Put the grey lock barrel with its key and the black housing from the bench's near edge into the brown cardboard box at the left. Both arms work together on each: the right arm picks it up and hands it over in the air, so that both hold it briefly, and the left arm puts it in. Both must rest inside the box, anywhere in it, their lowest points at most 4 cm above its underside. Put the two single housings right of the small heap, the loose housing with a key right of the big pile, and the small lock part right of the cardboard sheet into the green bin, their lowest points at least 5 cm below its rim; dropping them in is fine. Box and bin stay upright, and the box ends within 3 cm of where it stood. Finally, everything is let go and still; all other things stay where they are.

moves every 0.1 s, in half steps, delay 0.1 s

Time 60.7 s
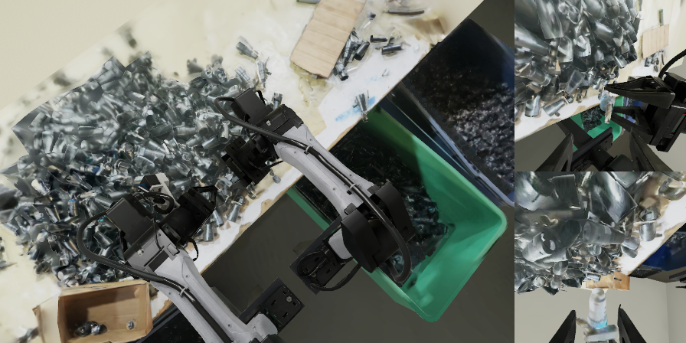C578 R479712288442573464567519428035 L473702278539571558551430551051

R490494485495496507500 L508496507502502495500
R491494487495498507500 L507496505
R490494485495498507500 L507496505
R490494485495496507500 L507496505
R490494485495496507500 L511504512
R491494487495496507500 L517510520
R491494487495498507500 L517510516
R491494487495498507500 L518512513499498494500
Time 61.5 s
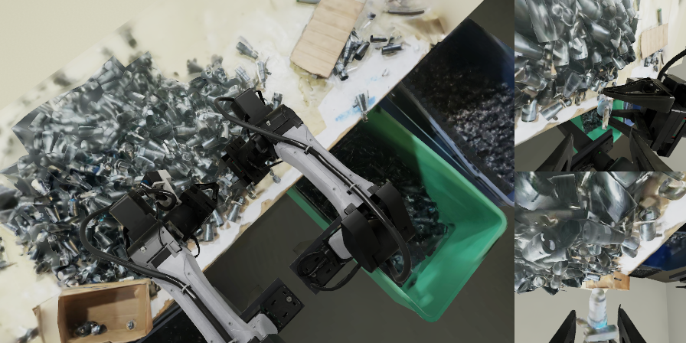C578 R479712288442573464567519428035 L475703280540571559552430549051

R491494487495498507500 L514512515
R490494485495496507500 L516512514
R491494487495496507500 L514512511
R492494488495498507500 L511510508
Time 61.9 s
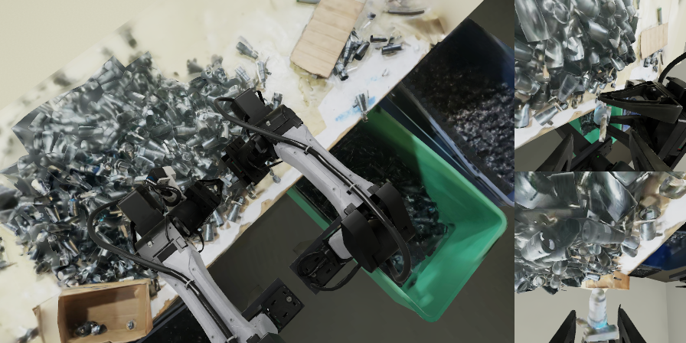C578 R479712288442573464567519429035 L476705283540570559551429549051

R492496488496498506500 L511508508
R493496490496498506500 L510510511
R495496489496498506500 L510510511
R495494489496498506500 L507508505
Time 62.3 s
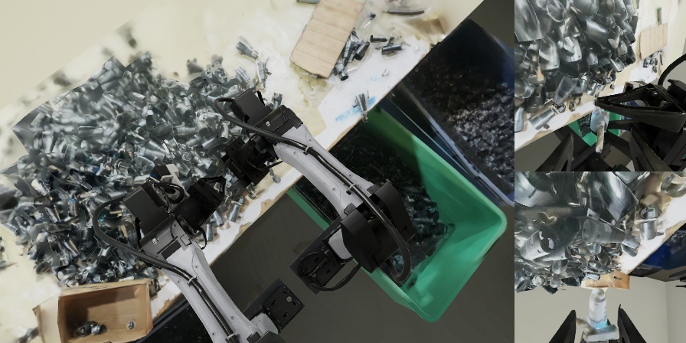C578 R479712288441572463567519429035 L478706285541569559551429548051

R495494489496498506500 L504506503
R493494490496498506500 L503504501497500499494
R493494490496498506500 L503504501497500499494
R493494490496498506500 L501504502499500498489
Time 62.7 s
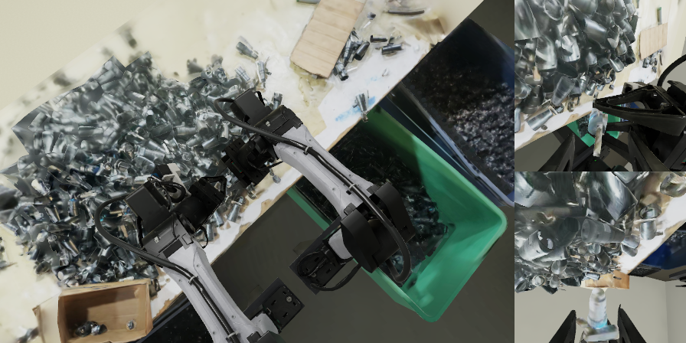C578 R479713287441572463568519429035 L478706285541569559550429549046

R493494490496498506500 L501504502499500498489
R493494490496498506500 L503504501497500499489
R495494491 L501504502497500499489
R497496495 L501504502499500498489
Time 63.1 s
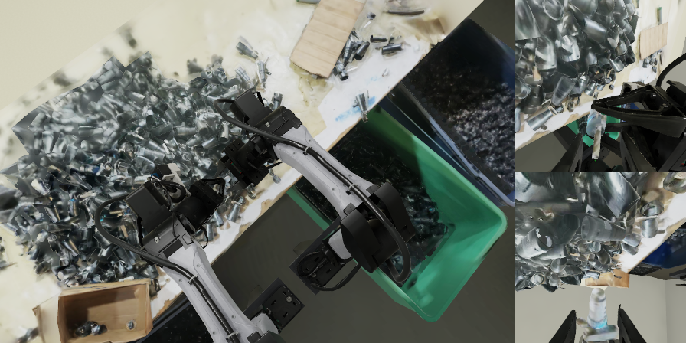C578 R478712287440571463568519429035 L478707285541570559550429549031

R497496495 L503502501499500498489
R499496494 L505500502501502497489
R499496494 L509496504502502495489
R499496494 L509496504504502494490
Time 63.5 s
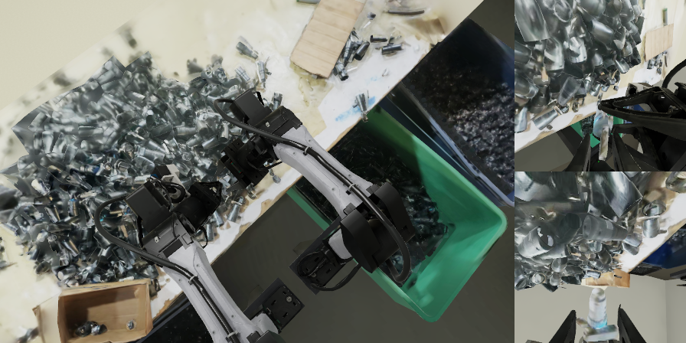C578 R478712287440571463567520429035 L477708284539572558551431551019

R499496494 L509496504504502494494
R499496494 L509496504504502494494
R499496494 L509496504504502494494
R499496494 L509496504504502494504
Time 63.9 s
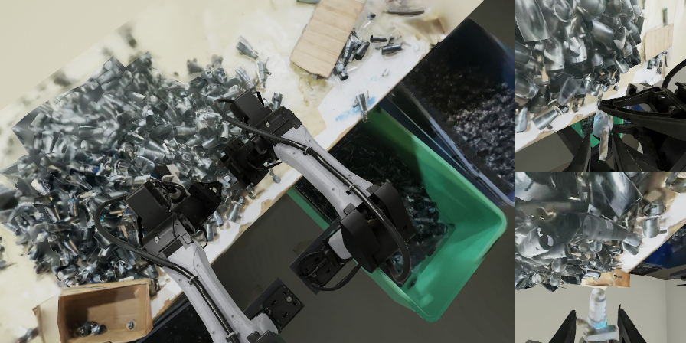C578 R478712287440571463567519429035 L477708284539572558551431551018

R499496494 L509496504504502494500
R499496494 L509494504504502494500
R500496496 L509494504504502494500
R498494496 L509494504504502494500
R498494496 L507494505504502494500
R498494496 L507494505504502494500
R498494496 L507494505504502494500
R498494496 L507494505504502494500
R498494496 L509494504504502494500
R498494496 L507494505504502495500
R498494496 L507494505
R498494496 L507494505
R498494496 L510496506503502496514
R498494496 L511498508503502496512
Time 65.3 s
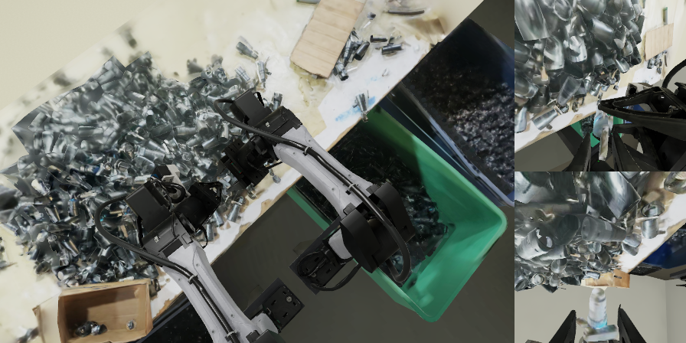C578 R478713287440571463567519429035 L477708284539571558551430551021

R498494496 L512504510503500496507
L510512511
L511510508
L512506505
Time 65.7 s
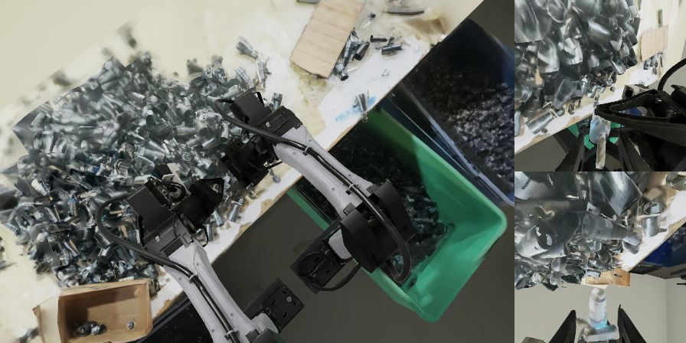C578 R478712287439570462567519429035 L478708286540569560549428549030

L510502502497502499494
R501504502 L507502501498502501494
R501506502 L507502501498502501489
R501506502 L508498503500502500489
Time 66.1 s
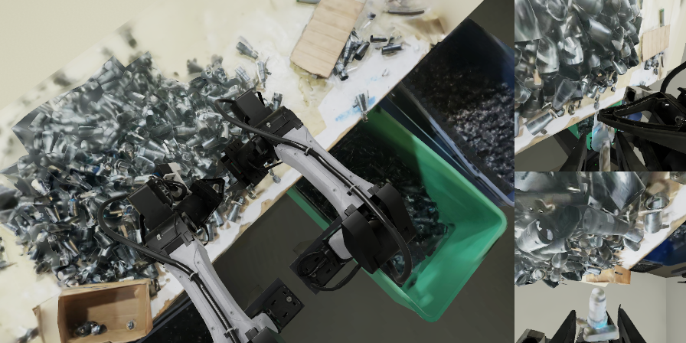C578 R478711286439569462567520429035 L478709286540570559549429550025

R501506502 L508498503500502500489
R503504501 L508498503500502500494
R503506501 L508498503500502500494
R501504502 L508498503500502500494
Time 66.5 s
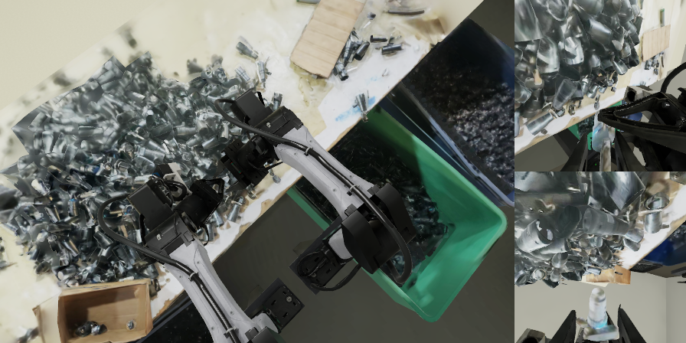C578 R478711286439569462567520429035 L478709286540570559549429550024

R501504502 L508498503500502500504
R501504502 L508498503
R501504502 L507498501
R501504502 L507498501
R501504502 L507498501
R501504502 L507498501
R501504502 L507498501
R501504502 L505498502
L505496502
L505496502
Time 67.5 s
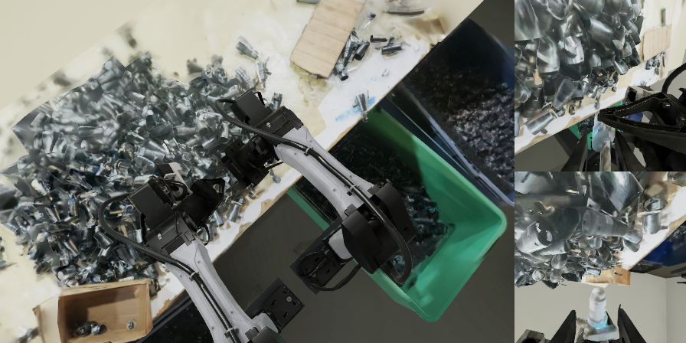C578 R478711287439570462567520429035 L478709286540570559549429551024

L505496502
L505496502
L503496501
L503494501
R499502498500500500520 L504494503
R500502500500500500520 L503494501
R501502502500500500512 L497496499
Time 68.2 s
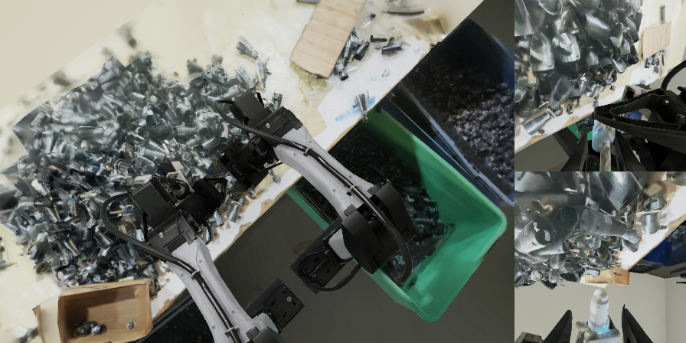C578 R478711286440570461568519429048 L481709287543569558549428549024

R505504509 L481502494498496505500
R505504509 L478504493496494506500
R505504509 L477506494497494508500
R516506519504500495500 L467506483494492510500
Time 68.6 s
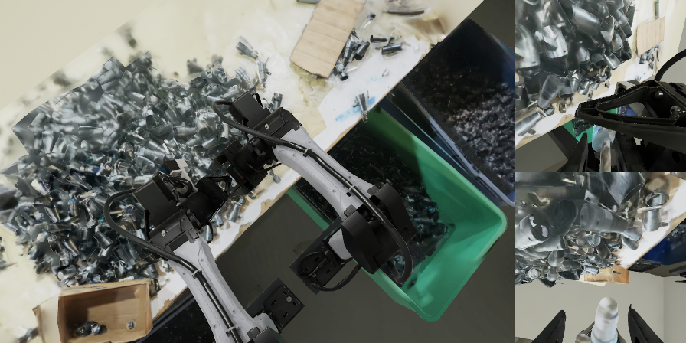C578 R477711285439569460568520430054 L482708287545567559549426547024

R529508526508498494500 L458504475492490511500
R548510545513492491500 L439502455488484515500
R564508568522488491500 L419498443485482523500
R564508577528484493500 L412494442485482528500
